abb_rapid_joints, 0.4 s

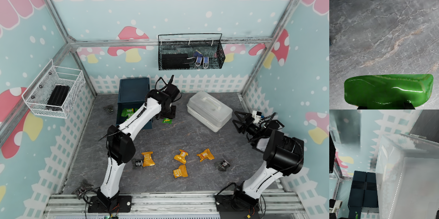R joints -31 106 41 53 -66 68, 413 -373 143, 81 58 -9, 4 -21 -98, 90. L joints -37 124 125 -72 -5 -27, 405 24 172, 32 -13 -94, -15 -98 8, 30. Camera -119 45 883, 63 0 -78, -1 -100 0
T_ROB_R: MoveAbsJ [-30.8,105.6,40.7,53.4,-66.3,68.3], vmax, fine, tool0;
T_ROB_R: g_MoveTo 90.0;
T_ROB_L: MoveAbsJ [-37.2,123.7,125.1,-71.5,-4.9,-27.0], vmax, fine, tool0;
T_ROB_L: g_MoveTo 30.3;

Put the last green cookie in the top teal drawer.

T_ROB_R: g_MoveTo 90.1;
T_ROB_L: MoveAbsJ [-31.5,112.1,128.5,-74.7,-8.1,-27.9], vmax, fine, tool0;
T_ROB_L: g_MoveTo 0.0;
